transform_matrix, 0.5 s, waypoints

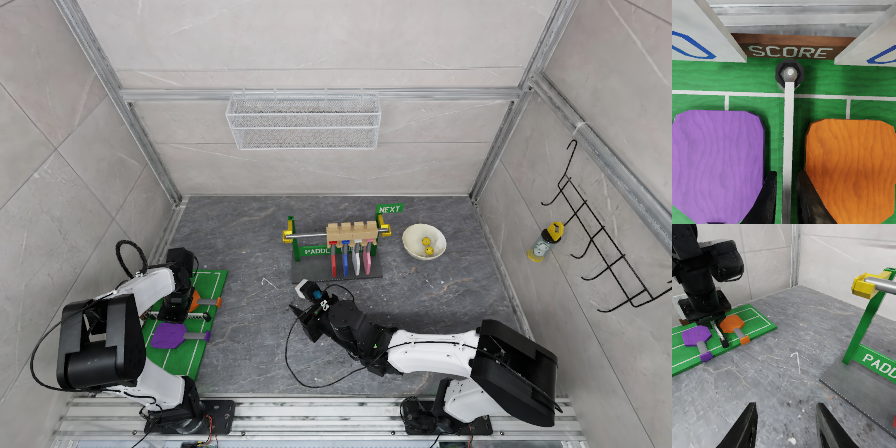R 220 46 174, 62 74 -27, 77 -64 1, 43. L 249 413 38, 2 40 -92, 100 -2 1, 15. Camera -128 -44 890, 64 0 -77, 0 -100 0
right matrix: 0.165 0.768 0.618 0.220 0.210 -0.640 0.739 0.046 0.964 0.008 -0.267 0.174; gripper: 0.043
left matrix: 0.016 1.000 0.021 0.249 0.916 -0.023 0.400 0.413 0.401 0.013 -0.916 0.038; gripper: 0.015

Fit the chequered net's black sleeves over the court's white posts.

right matrix: 0.166 0.768 0.618 0.220 0.213 -0.640 0.738 0.046 0.963 0.009 -0.270 0.174; gripper: 0.044
left matrix: 0.049 0.998 0.029 0.248 0.916 -0.056 0.397 0.393 0.398 0.007 -0.917 0.083; gripper: 0.028
